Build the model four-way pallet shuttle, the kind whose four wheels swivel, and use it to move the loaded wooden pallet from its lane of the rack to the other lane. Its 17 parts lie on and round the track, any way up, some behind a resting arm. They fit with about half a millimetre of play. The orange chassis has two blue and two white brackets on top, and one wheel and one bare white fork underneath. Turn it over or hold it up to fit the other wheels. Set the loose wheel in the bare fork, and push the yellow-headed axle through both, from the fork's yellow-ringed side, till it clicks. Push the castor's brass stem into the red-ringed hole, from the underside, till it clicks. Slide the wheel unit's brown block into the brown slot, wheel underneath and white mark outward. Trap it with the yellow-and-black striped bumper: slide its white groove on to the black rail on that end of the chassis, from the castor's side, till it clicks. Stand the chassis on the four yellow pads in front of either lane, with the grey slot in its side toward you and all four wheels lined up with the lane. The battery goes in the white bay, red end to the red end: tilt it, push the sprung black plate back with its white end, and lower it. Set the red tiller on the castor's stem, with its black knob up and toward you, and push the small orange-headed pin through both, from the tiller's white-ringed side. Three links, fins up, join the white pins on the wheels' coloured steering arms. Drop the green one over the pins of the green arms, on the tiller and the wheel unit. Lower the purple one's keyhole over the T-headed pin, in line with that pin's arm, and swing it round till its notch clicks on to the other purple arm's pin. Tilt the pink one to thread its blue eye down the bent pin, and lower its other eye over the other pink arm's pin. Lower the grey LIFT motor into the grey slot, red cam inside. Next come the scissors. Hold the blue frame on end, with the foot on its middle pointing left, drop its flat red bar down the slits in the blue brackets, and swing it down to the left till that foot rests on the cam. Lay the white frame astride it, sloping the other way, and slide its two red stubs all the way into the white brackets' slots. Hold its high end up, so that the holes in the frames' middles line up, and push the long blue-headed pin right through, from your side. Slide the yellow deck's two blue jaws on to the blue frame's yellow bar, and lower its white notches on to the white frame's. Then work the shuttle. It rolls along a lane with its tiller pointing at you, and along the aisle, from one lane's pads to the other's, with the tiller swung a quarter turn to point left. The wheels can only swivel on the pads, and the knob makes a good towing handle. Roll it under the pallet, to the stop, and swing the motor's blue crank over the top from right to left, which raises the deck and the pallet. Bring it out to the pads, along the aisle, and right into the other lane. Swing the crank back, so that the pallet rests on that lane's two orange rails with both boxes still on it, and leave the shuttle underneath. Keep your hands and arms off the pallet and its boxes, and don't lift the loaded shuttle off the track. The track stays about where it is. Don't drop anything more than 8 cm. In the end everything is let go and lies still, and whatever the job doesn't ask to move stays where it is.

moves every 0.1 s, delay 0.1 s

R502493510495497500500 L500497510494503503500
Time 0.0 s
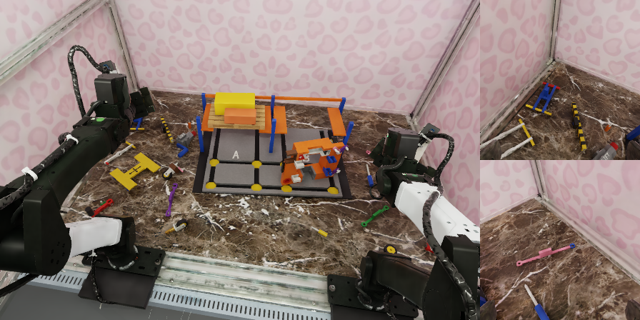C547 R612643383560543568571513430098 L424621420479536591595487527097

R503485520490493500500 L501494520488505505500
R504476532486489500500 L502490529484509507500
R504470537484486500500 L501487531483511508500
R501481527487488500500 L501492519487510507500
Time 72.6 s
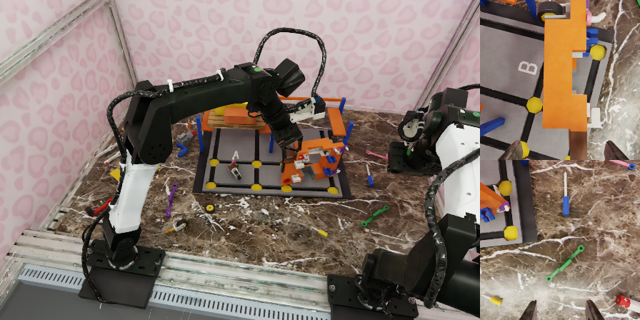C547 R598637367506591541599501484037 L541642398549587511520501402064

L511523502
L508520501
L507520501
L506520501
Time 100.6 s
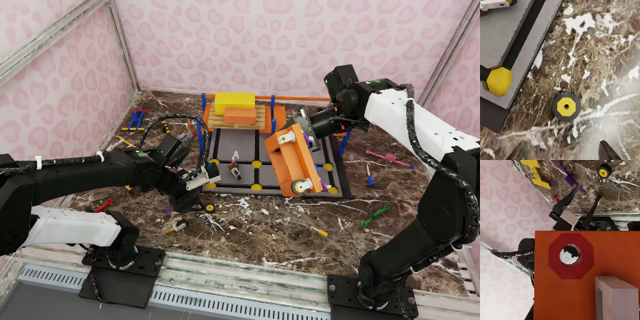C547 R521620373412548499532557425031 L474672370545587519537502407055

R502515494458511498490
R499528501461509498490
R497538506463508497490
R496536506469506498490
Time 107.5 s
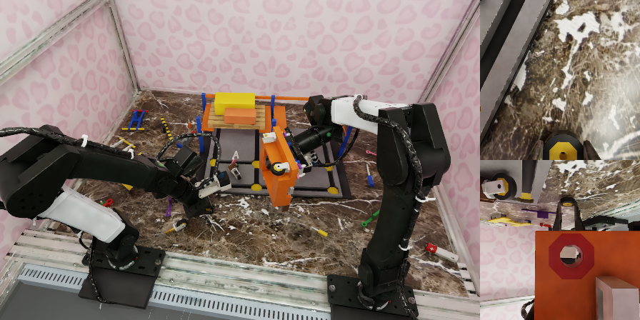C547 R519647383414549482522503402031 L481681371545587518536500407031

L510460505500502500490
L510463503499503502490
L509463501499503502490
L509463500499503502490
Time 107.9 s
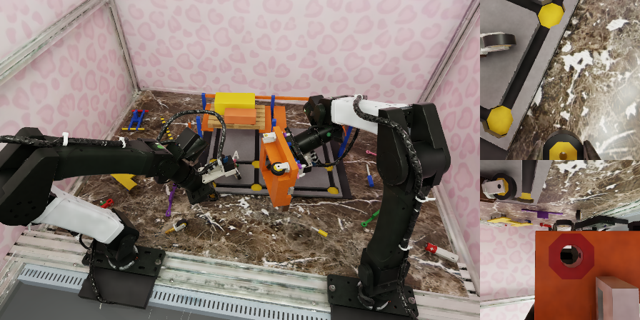C547 R519647383414549482522503402031 L485669374547587518535501406031

L506464498499503503490
L505464498499503503490
L504463497499503503490
L502464496499503504490
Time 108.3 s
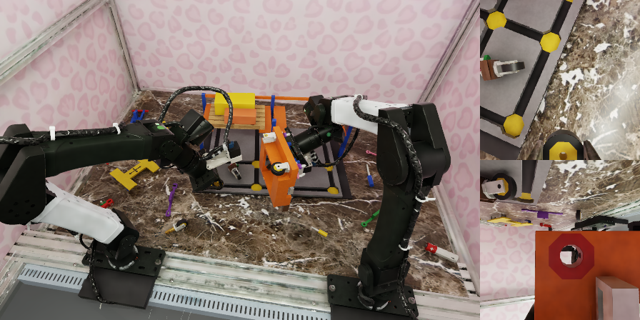C547 R519647383414549482522503402031 L489657375547587516532500405031

L501464494499503504490
L499464493499503504490
L502465496499503503490
L505466499500503503490
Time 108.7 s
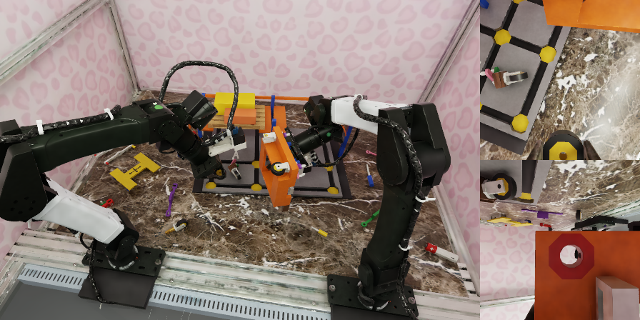C547 R519647383414549482522503402031 L491645374547587514530500404031

L511468502500503502490
L514469503501503502490
L517469505501503501490
L518469506502503501490
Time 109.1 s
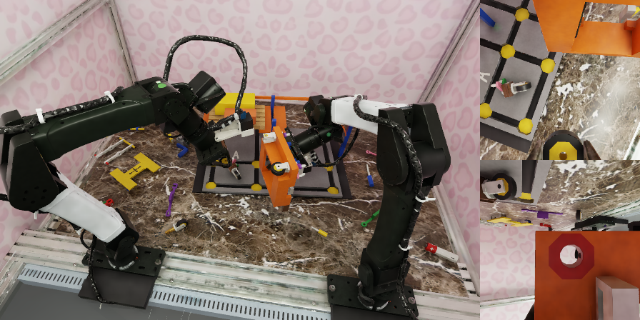C547 R519647383414549482522503402031 L495635375547588512527499404031

L518469506502503501490
L518470505502503501490
L518473505502503501490
L518476505502503501490
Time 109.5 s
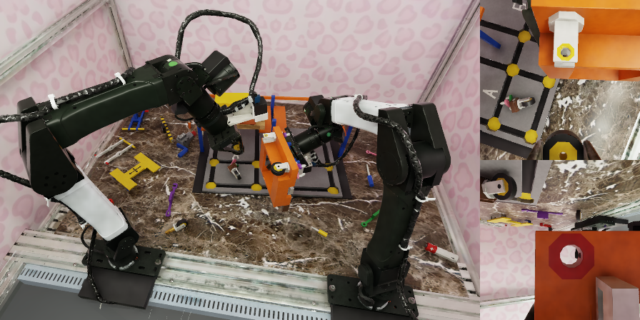C547 R519647383414549482522503402031 L503626378548587511523500403031

L513484503
L509491502
L506495501
L507495502
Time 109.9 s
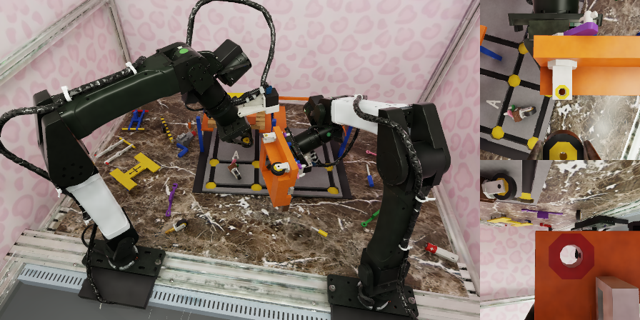C547 R519647383414549482522503402031 L508622378547588510521500402031

L506494503
L503494503
L501493503503499499490
L501493503
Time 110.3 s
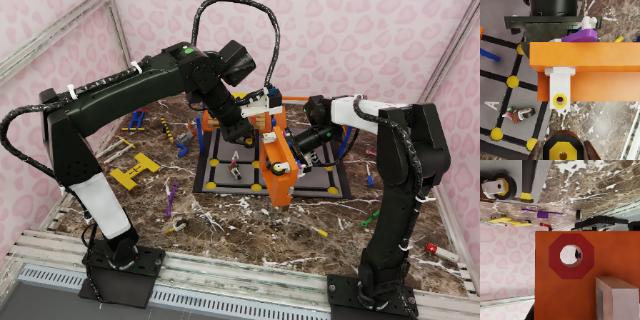C547 R519647383414549482522503402031 L509622379547588509521499402031

L501493503503499499490
L501493502
L501493502
L501494501
L500496501
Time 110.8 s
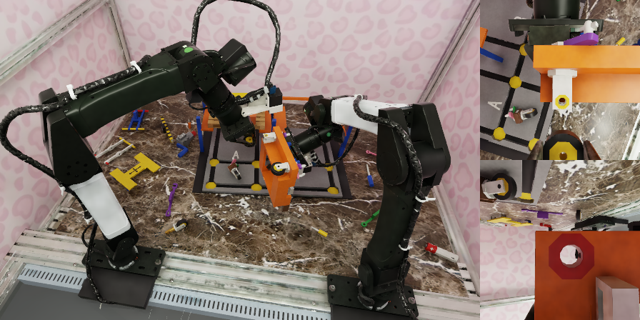C547 R519647383414549482522503402031 L509621379547588511521501402031

L500497500
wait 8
L502499501
L503499501
L505500501
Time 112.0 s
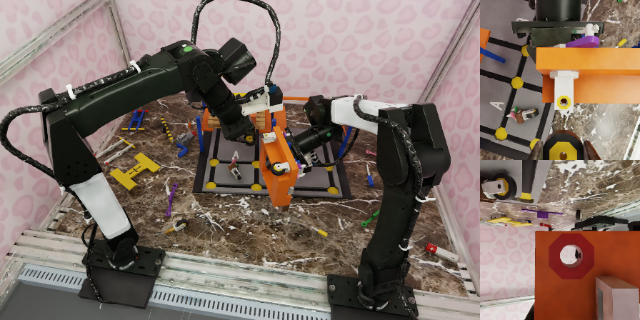C547 R519647383414549482522503402031 L510621379547588512522502402031

L506501501
L507503502
L508504503
L508507504
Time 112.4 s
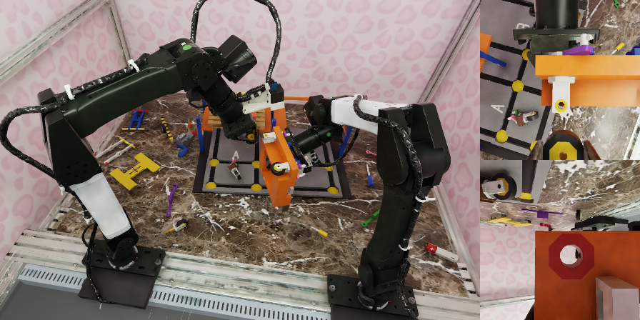C547 R519647383414549482522503402031 L511619379548587512521502402031

L509508505
L507509504
L506509504
L504509503
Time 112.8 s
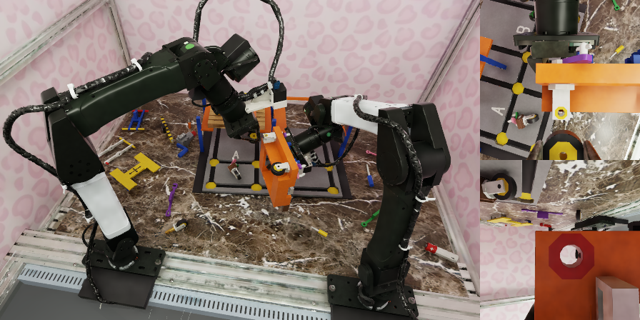C547 R519647383414549482522503402031 L512619379549587513521502402031

L504509503
L504509503
L504509503
L503507503
L502505502
L501502501
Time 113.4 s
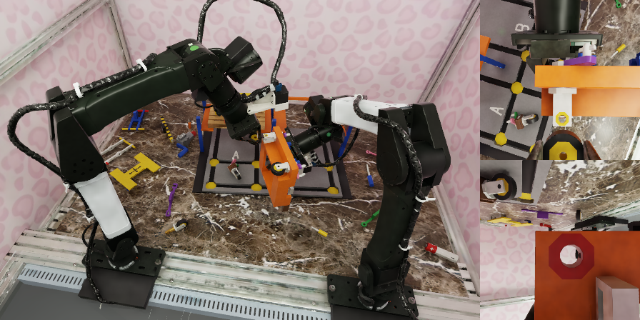C547 R519647383414549482522503402031 L513621380547587512521502402031

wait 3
L500502501
L500503501
L501503501
L501503500
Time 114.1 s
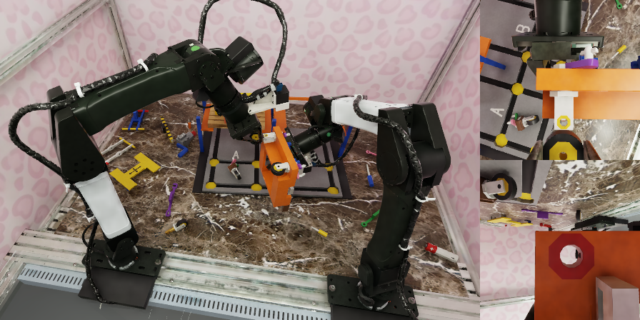C547 R519647383414549482522503402031 L513621380548587512522502402031

L502504500
L502503500
L502503500
L502502500
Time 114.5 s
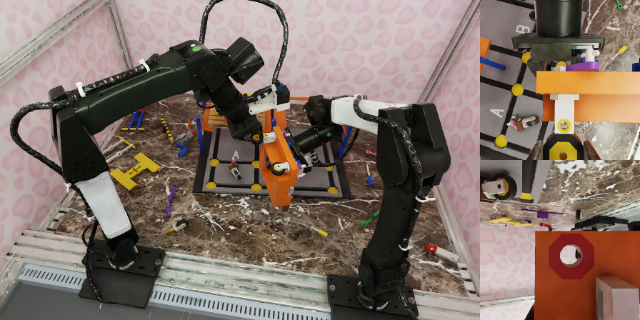C547 R519647383414549482522503402031 L514621380547587512522502402031

L502501500
L502500500
L503500500
L503500500
L503499500
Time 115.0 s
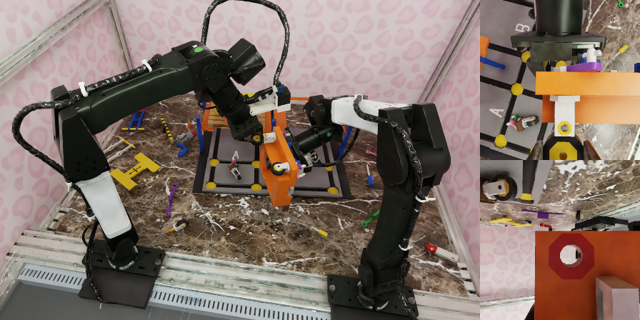C547 R519648383415549482522503402031 L514622380547588512522502402031

L503498500
L503497500
L502497499
L501497499
